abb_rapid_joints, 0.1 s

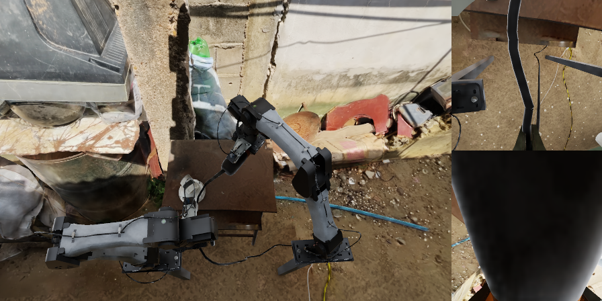R joints 35 125 127 -85 0 -105, 362 -56 169, 9 6 -99, 64 76 10, 57. L joints -86 61 58 -76 -7 -87, 34 126 172, 14 -19 -97, 2 -98 19, 7. Camera -135 32 983, 51 -1 -86, -5 -100 -2
T_ROB_R: MoveAbsJ [35.0,125.4,127.0,-85.4,0.1,-104.5], vmax, fine, tool0;
T_ROB_R: g_MoveTo 57.4;
T_ROB_L: MoveAbsJ [-85.5,60.7,58.4,-76.3,-6.8,-86.7], vmax, fine, tool0;
T_ROB_L: g_MoveTo 6.5;

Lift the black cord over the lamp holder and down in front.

T_ROB_R: MoveAbsJ [39.2,130.0,124.7,-83.9,1.0,-112.9], vmax, fine, tool0;
T_ROB_R: g_MoveTo 16.4;
T_ROB_L: MoveAbsJ [-102.2,68.5,51.2,-66.8,-12.6,-102.5], vmax, fine, tool0;
T_ROB_L: g_MoveTo 0.0;
